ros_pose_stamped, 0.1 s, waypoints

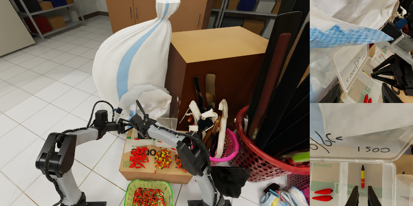R 381 5 38, 47 1 -88, 2 -100 0, 15. L 417 103 93, 30 -91 -29, -79 -40 46, 60. Camera -91 -52 800, 70 0 -71, -1 -100 -2
right_pose: {position: {x: 0.3810, y: 0.0046, z: 0.0381}, orientation: {x: -0.970, y: -0.007, z: -0.243, w: 0.003}}
right_gripper: {position: 0.0153}
left_pose: {position: {x: 0.4173, y: 0.1035, z: 0.0930}, orientation: {x: 0.747, y: -0.293, z: 0.381, w: 0.460}}
left_gripper: {position: 0.0595}

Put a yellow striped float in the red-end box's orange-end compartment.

right_pose: {position: {x: 0.3760, y: 0.0004, z: 0.0724}, orientation: {x: -0.973, y: -0.011, z: -0.229, w: 0.003}}
right_gripper: {position: 0.0162}
left_pose: {position: {x: 0.4168, y: 0.1030, z: 0.0933}, orientation: {x: 0.746, y: -0.293, z: 0.379, w: 0.463}}
left_gripper: {position: 0.0598}
